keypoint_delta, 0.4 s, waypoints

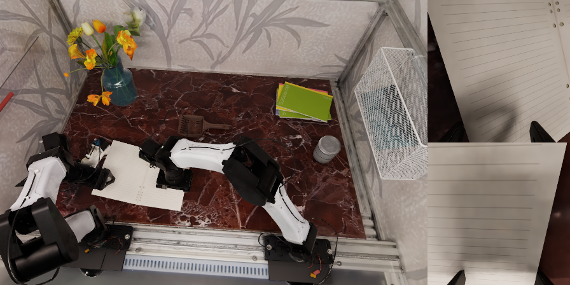R -115 845 345, -6 100 -1, 99 6 -14, 64. L -347 803 364, 27 91 31, 91 -14 -40, 62. Camera 860, 2 85 53, 100 -2 0

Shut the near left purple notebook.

R492509501494496503485502504 L507512482518481526508492520
